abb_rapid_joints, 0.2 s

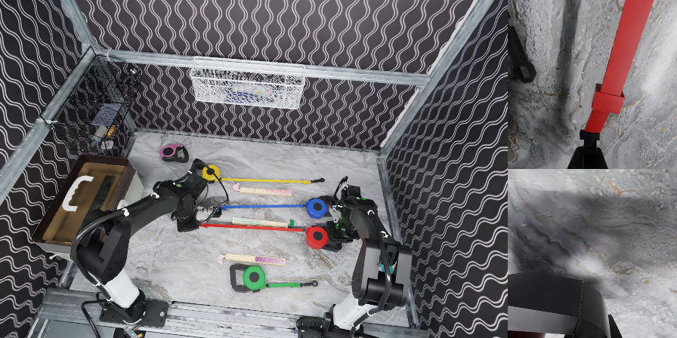R joints -5 98 63 -55 0 -13, 289 -333 51, -2 -1 -100, 13 -99 0, 19. L joints -17 99 65 -54 0 52, 286 185 61, 4 -2 -100, -96 -27 -3, 9. Camera -90 -47 995, 57 3 -82, 9 -100 3
T_ROB_R: MoveAbsJ [-5.0,98.4,63.4,-55.5,0.4,-12.8], vmax, fine, tool0;
T_ROB_R: g_MoveTo 19.1;
T_ROB_L: MoveAbsJ [-16.6,98.5,65.0,-53.5,0.5,52.3], vmax, fine, tool0;
T_ROB_L: g_MoveTo 9.0;

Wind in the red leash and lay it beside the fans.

T_ROB_R: MoveAbsJ [4.4,95.4,63.1,-57.2,0.4,-3.4], vmax, fine, tool0;
T_ROB_R: g_MoveTo 0.0;
T_ROB_L: MoveAbsJ [-19.5,100.6,67.6,-55.0,0.3,52.4], vmax, fine, tool0;
T_ROB_L: g_MoveTo 0.0;
